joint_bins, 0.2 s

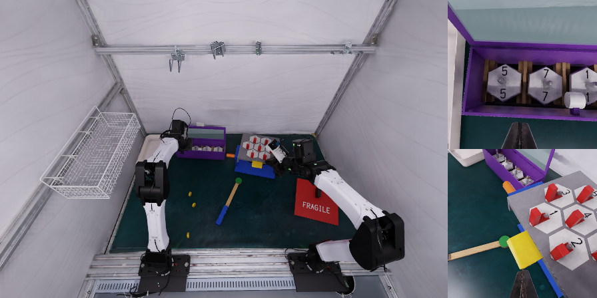R joints 14 79 63 -26 -27 -24, 361 -141 228, 55 60 -58, 74 -68 0, 0. L joints -4 124 106 -36 -1 0, 560 273 127, 59 -2 -81, -5 -100 -1, 0. Camera -133 64 887, 66 -1 -75, -2 -100 0

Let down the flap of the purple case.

128 128 128 128 128 128 0 128 131 128 131 128 128 1
